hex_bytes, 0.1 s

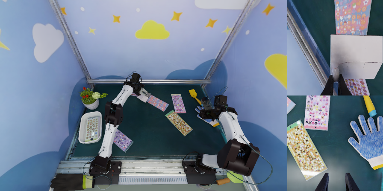R 430 739 430, -4 90 44, 100 0 9, 28. L 0 774 691, 42 78 47, -51 63 -59, 9. Camera 893, 1 77 64, 100 -1 0

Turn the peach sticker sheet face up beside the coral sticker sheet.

800800800800800800B3D803806803800800800FAD
